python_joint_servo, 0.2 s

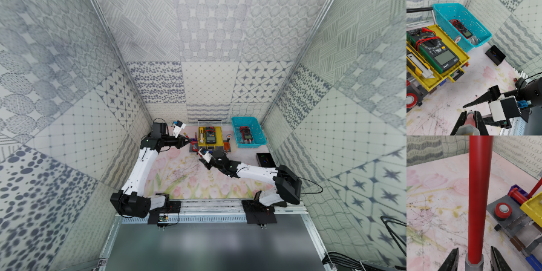R joints 55 86 50 10 2 -6, 267 63 175, 53 71 -46, 83 -56 9, 33. L joints -8 74 80 -49 51 7, 302 139 332, 34 -84 -43, -71 -53 46, 10. Camera -113 57 887, 63 -1 -77, -1 -100 0
right.servo_j([0.964, 1.503, 0.868, 0.171, 0.031, -0.105])
right.gripper.move(0.033)
left.servo_j([-0.133, 1.288, 1.395, -0.858, 0.892, 0.130])
left.gripper.move(0.010)

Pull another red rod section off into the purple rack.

right.servo_j([0.963, 1.473, 0.862, 0.150, 0.028, -0.106])
right.gripper.move(0.029)
left.gripper.move(0.000)
